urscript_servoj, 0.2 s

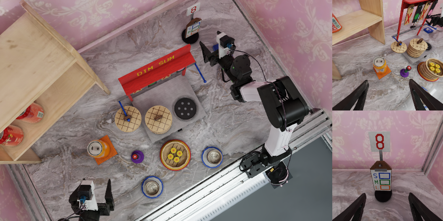R joints -6 115 41 68 -8 0, 495 -342 128, 100 1 -9, 1 -100 -1, 78. L joints 15 42 44 -43 39 28, 239 260 240, 73 -46 -51, -53 -85 0, 76. Camera 186 39 1144, 15 -9 -98, -51 -86 0
servoj([-0.1114, 2.0150, 0.7216, 1.1938, -0.1353, -0.0050]) # right
rq_move(42) # right
servoj([0.2606, 0.7386, 0.7662, -0.7433, 0.6855, 0.4972]) # left
rq_move(48) # left

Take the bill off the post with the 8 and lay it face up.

servoj([-0.0301, 2.1689, 0.8160, 1.3391, -0.0197, -0.0015]) # right
rq_move(40) # right
rq_move(46) # left
